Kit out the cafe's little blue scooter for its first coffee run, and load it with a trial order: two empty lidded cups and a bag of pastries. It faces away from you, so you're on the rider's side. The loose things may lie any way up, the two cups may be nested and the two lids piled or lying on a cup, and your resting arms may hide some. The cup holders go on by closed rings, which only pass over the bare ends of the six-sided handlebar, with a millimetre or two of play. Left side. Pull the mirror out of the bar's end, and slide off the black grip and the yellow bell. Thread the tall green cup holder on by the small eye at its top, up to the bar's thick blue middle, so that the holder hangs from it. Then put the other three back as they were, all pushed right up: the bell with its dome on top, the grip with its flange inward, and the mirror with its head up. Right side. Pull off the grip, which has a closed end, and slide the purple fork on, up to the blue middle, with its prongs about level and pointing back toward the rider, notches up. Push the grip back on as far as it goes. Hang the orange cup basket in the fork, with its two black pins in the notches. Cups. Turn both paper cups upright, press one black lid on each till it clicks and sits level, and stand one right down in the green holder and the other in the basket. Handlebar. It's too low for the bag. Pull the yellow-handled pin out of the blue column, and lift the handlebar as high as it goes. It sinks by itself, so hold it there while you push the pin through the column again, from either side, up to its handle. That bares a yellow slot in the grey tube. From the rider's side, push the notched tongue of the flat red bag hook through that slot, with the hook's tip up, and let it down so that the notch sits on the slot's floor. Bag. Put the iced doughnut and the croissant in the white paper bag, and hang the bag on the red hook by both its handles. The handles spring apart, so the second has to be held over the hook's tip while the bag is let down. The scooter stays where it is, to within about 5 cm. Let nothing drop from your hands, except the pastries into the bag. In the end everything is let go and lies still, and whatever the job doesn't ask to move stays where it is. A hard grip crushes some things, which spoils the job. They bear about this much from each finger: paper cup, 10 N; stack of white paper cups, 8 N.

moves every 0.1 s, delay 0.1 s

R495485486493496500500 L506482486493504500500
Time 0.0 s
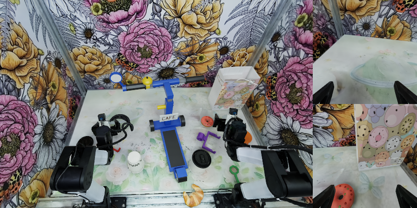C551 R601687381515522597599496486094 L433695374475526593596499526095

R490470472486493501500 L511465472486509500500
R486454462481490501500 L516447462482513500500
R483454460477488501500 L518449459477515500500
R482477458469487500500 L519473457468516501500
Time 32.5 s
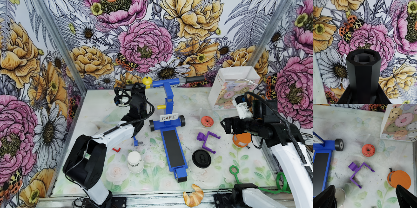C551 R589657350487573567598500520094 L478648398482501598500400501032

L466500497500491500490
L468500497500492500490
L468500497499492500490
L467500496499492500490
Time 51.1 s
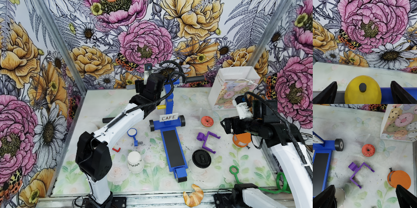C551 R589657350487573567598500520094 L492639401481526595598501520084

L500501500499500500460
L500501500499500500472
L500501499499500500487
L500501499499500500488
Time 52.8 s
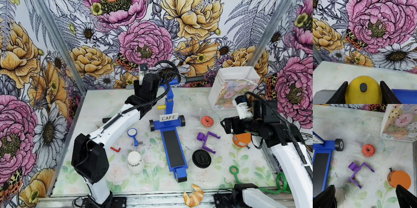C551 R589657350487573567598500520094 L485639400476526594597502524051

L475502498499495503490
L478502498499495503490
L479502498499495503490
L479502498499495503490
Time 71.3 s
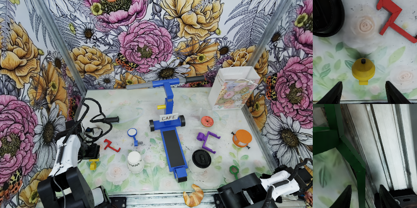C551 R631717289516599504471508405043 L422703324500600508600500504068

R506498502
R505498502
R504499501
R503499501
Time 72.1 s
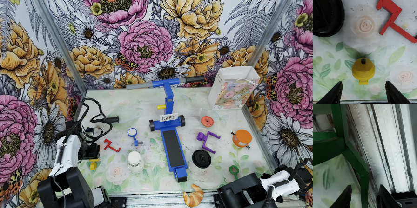C551 R633716289518598504470510405043 L422703324500600508600500504068

R500499500500500500460
R500499500500500500460
R500499500500500500479
R500500500500499500492
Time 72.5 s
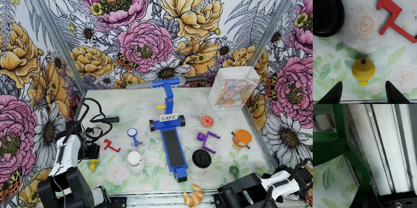C551 R633716289518598504470510405009 L422703324500600508600500504068

R500500500500499500492
R500500500500499500492
R499492500
R497484500
R493473500
R492465501
R494472501
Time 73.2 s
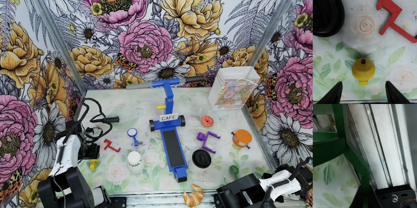C551 R632711289518598504470509405009 L422703324500600508600500504068

R494485500
R494495499
R497497500
R500496501
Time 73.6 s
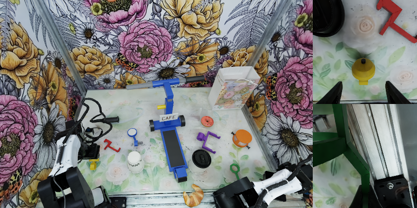C551 R630708289517598504470509405009 L422703324500600508600500504068

R502496501
R502496501
R503496501
R502497501
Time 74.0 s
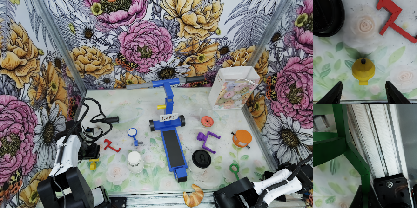C551 R630708289517598504470509405009 L422703324500600508600500504068

R501498500
hold
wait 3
R496493513504498499492 L513493502500499496500
R491485525509495498492 L526487505500498493500
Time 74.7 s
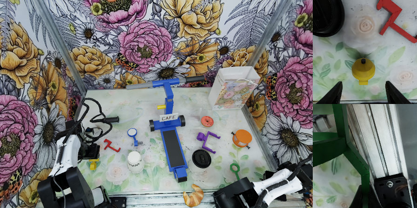C551 R630707290517598504471509405009 L422703324500600508600500504068

R487479536512493497492 L536480508501496490500
R488483529512497498492 L531479508502496491500
R484485528512497500492 L532476508503494489500
R481485528512497501492 L536476507502493488500
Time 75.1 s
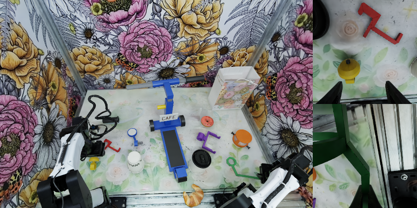C551 R627700299522596517481521404009 L431699326506599509600493505068

R477482533514494500492 L543474509502493486500
R483485526512497500492 L534478507501494488500
R484485523512498501492 L534477507501493488500
R483486523512497501492 L536476507501493487500
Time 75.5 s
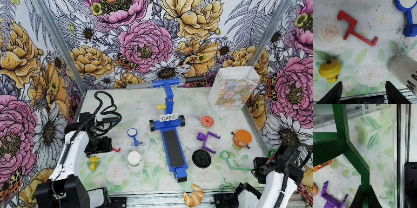C551 R620695307521593529490532406009 L442693328516598511598483509068

R480482528514493500492 L543473509501493486500
R485485523512495500492 L534477507501494488500
R487484523512497500492 L534477507501493488500
R487483526514496500492 L536476507501493487500
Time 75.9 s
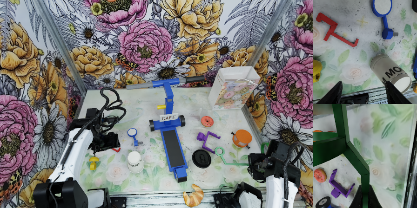C551 R614691313517591539498540408009 L452688331525596513596474512068

R483480532517493498492 L543472509502494486500
R490482527515496498492 L534475509502494488500
R491481528515497498492 L534475509502494488505
R491479530516497498492 L536474509501493487505
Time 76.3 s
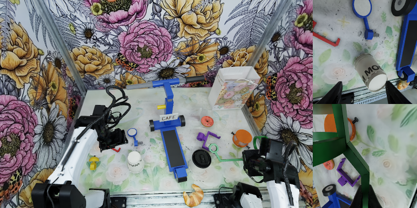C551 R607688319511586549506549413009 L463683332534593514592464516070

R485476535518494498492 L543470511502494486500
R490478530517496498492 L534474512503494488500
R489477532518497499492 L534475513503494487500
R487476534519497499492 L536474514502493487500
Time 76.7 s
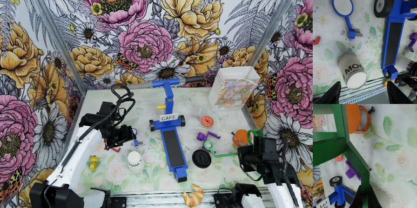C551 R601684325507581558513557419009 L473677334542589516588456520073

R481474538521495499492 L544470515503494485500
R486478532518497500492 L536473515503495487500
R486480533518498501492 L535475515503494487500
R482481534518498501492 L537475516502494487500
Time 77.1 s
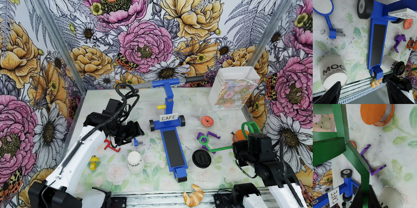C551 R595678332501572569519568429009 L483672336549585520582447522073

R475481538519496501492 L545471516503495486500
R480486532516497501492 L536474516503495487500
R481485532517499502492 L536473517503495487500
R477483533519500503492 L538472517503494486500
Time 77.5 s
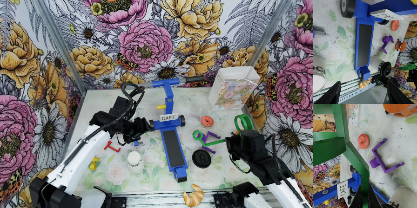C551 R587675339495564577522576439009 L494667338556579523575439525073

R469481535522498503492 L546468517504495485500
R477483530519499503492 L537472515504496487500
R477482529520501504492 L536471517504495487500
R475480529521502505492 L537470519504494487500
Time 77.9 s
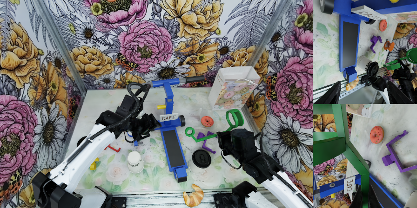C551 R578673345489554584524583450009 L504661340563573525568432527073

R469482528522501506492 L541469518504494486500
R475484525520501506492 L537471517504495487500
R480483521519503507492 L524477516504495490500
R483482517519504507492 L514481514504496493500
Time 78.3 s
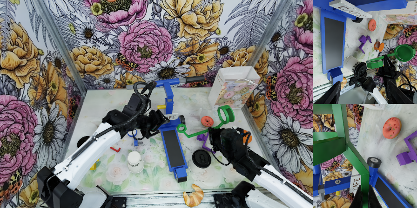C551 R568673351486545588525588460009 L514657342569567528560426529073

R483482514518504507492 L509485512504498495500
R487486512516504506492 L507486510505499496500
R492488510513504505492 L507487509505500497500
R494488509512503505492 L507487509505500497500
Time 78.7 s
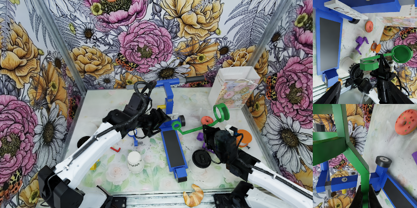C551 R562671353485535592522592468009 L515656343570566529558425530073

R494489507511503505492 L506489507504500498500
R493492506510502504492 L504494504
R492494505510502504492 L502498502
R495494504509502503492
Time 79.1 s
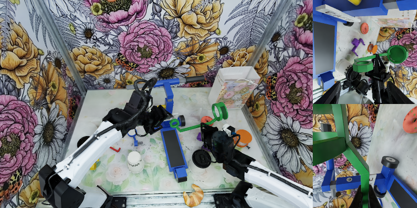C551 R559670355485529595519595474009 L516653345571563532557422527073

R498494503508502503492
R500493502506502502492
R501495502505501502492
R501497501504501501492
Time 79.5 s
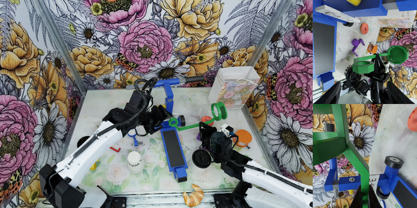C551 R559669356485526596517596477009 L516653345571563532557422527073

R501497501504501501492
R501498501504501500492
R500498501
R499497500
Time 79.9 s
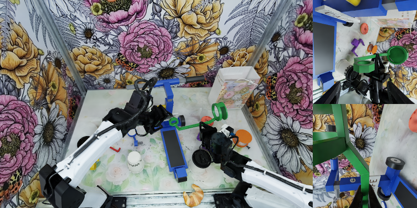C551 R559669356486523596516596479009 L516653345571563532557422527073

R499497500
hold
hold
hold
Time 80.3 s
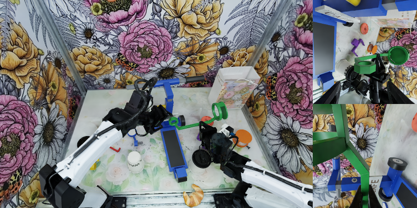C551 R559668356486521597516597481009 L516653345571563532557422527073

hold
L507506503
L514511505501501501500
L518513508501502502500
L515510508
L511507509
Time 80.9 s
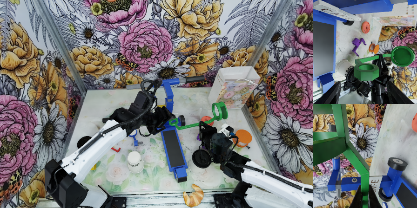C551 R559668356486521597516597481009 L521658346570566529560425527073

L509503507503499499500
L509502506503499498500
L509504506
L508507506
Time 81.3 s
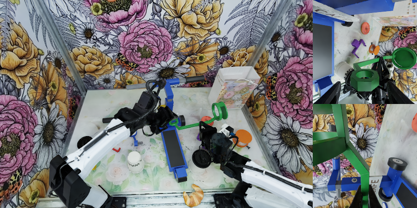C551 R559668356486521597516597481009 L523658348570564531559423525073

L508510505
L508511504
L505509503
L503508502
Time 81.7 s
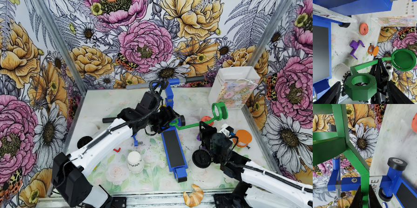C551 R559668356486522597516597481009 L525659349571564532559423524073

L501507502
L500507501
L500508501
L500508501
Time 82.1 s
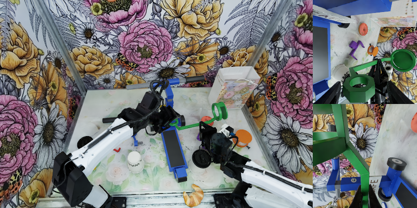C551 R559668356486522597517597480009 L526659349571563532558422524073

L500508500
L500507500
L500503500
hold
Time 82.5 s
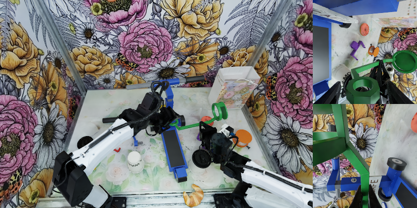C551 R559668356486522597517597481009 L526661350570564532558423526073

hold
hold
L500500499500501500460
L500500499500501500460
L500500499500501500476
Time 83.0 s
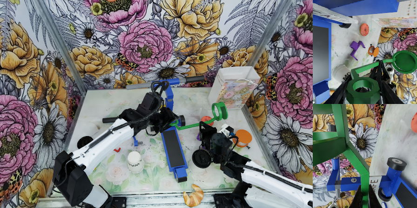C551 R559668356487522597516597481009 L525661350570564532558423526043

L500500500500501500488
L500500500500501500488
L500500500500501500488
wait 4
R500500500500499500519
R500500500500499500519
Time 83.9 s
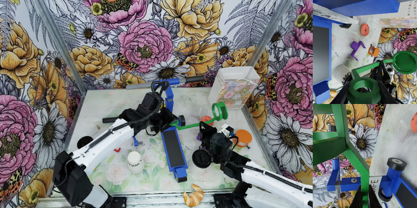C551 R559668356486522597516597480011 L525661350570564532559423526043

R500500500500499500515
L501495499
L501494499
L501494499
R502497486 L500494500
R504495471 L500495500
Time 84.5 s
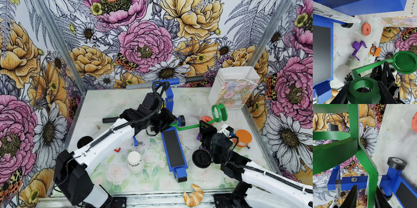C551 R559668355485522597516597481026 L526662349570565530560424526043

R505494466 L500495500
R512495465497501496500 L499496502
R520498467494501492500 L498497503502497501490
R528504476489500484500 L498497503
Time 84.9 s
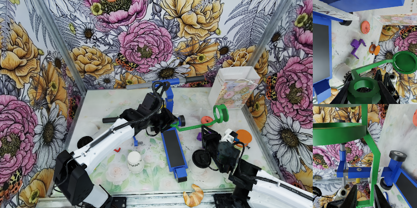C551 R559664344480520596517597484026 L526662349570565530559424526043

R532505485487498479500 L499496502
R532507491486496475500 L499496501
R529514492484492471500 L500496500
R525514489483488471500 L500496499
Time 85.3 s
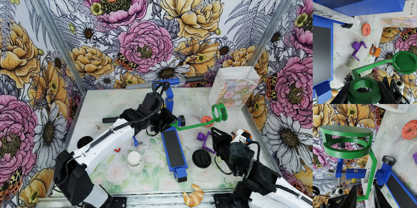C551 R570661341483529594532592477026 L525662350569565531560424526043

R523511488483486472500 L500496499
R521509487483485473500 L500496500
R519510486483484474500 L500497500
R518510486483483474500
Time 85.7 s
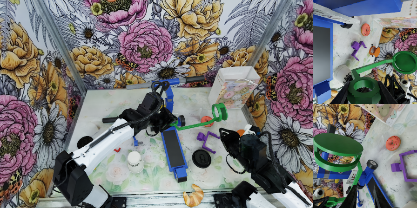C551 R579661340486544589555578470026 L525661349569565532559424526043

R518511486483483475500
R518509486483483475500 L497499503504505505490
R518507486484483476500 L493498506509509510490
R518505486484483476500 L490498508512513515490
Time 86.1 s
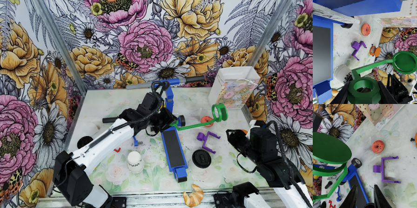C551 R587662338490558581575558468026 L525660349569565531562424522043

R520505486484484476500 L488504512514515519490
R520504486484484477500 L483512514513516522490
R521504486484485477500 L479517513512516524490
R522504486485485477500 L476515512511517524490
